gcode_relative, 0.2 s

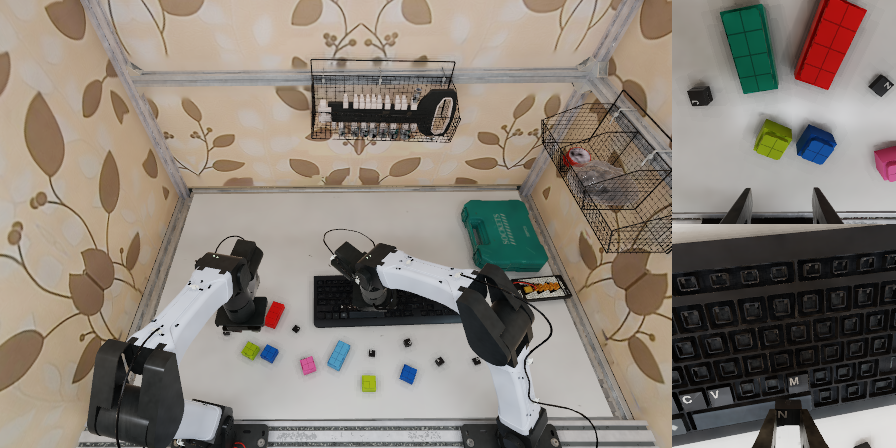R 304 -40 49, 19 -13 -97, -9 -99 11, 14. L 218 261 103, -2 0 -100, -1 -100 0, 36. Camera -123 52 905, 63 1 -78, 0 -100 -1

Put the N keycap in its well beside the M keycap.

T1 G91 G1 X0.6 Y2.3 Z-5.2 A-1.0 B0.1 C2.0 S0.0
T2 G91 G1 X0.0 Y0.0 Z0.0 A0.0 B0.0 C0.0 S35.8
